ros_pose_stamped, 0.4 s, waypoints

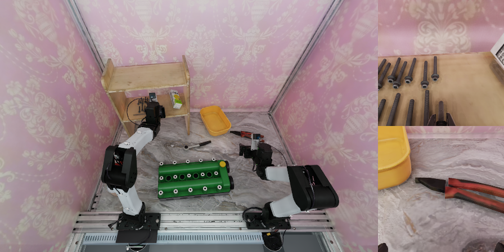R 380 -289 89, 90 3 -44, 2 -100 -2, 95. L 545 257 251, 95 13 -28, 13 -99 0, 10. Camera -122 66 885, 63 0 -77, 0 -100 0
right_pose: {position: {x: 0.3798, y: -0.2894, z: 0.0887}, orientation: {x: -0.849, y: -0.005, z: -0.529, w: 0.015}}
right_gripper: {position: 0.0948}
left_pose: {position: {x: 0.5446, y: 0.2566, z: 0.2508}, orientation: {x: -0.800, y: -0.051, z: -0.597, w: 0.041}}
left_gripper: {position: 0.0099}

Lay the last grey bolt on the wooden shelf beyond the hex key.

right_pose: {position: {x: 0.3799, y: -0.2892, z: 0.0889}, orientation: {x: -0.848, y: -0.005, z: -0.529, w: 0.015}}
left_pose: {position: {x: 0.5466, y: 0.2586, z: 0.2568}, orientation: {x: -0.795, y: -0.053, z: -0.602, w: 0.041}}
left_gripper: {position: 0.0000}
